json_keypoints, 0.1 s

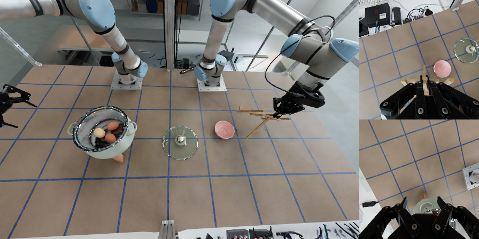R 602 -550 362, -10 3 -99, -94 33 10, 88. L 555 531 311, 22 -8 -97, -33 -94 1, 13. Camera 870 11 807, -50 6 -86, 3 100 6
{"right": {"points": [613.8, -554.2, 481.2, 652.6, -568.3, 356.2, 551.1, -532.5, 367.5]}, "left": {"points": [528.2, 540.5, 427.5, 549.3, 514.9, 311.0, 560.2, 546.3, 310.8]}}

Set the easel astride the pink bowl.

{"right": {"points": [613.5, -554.0, 481.5, 652.4, -568.1, 356.6, 550.9, -532.4, 367.7]}, "left": {"points": [577.9, 436.3, 433.1, 605.9, 423.1, 316.7, 608.0, 443.0, 316.7]}}
